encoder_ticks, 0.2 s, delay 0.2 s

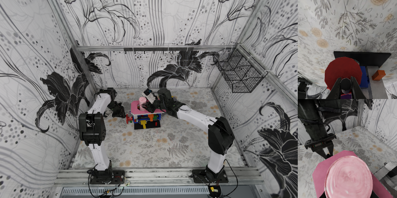R joints 39 107 84 -5 -23 -6, 383 91 236, 39 82 -42, 89 -46 -7, 40. L joints 0 111 93 -74 25 -94, 361 240 122, -2 -39 -92, 100 6 -5, 14. Camera -129 58 895, 64 0 -77, -1 -100 -1
2491,3264,3009,1991,1787,1974,40,2048,3315,3105,1205,2331,982,14

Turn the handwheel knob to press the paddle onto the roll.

2491,3264,3009,1991,1787,1974,0,2045,3291,3048,1153,2341,986,0
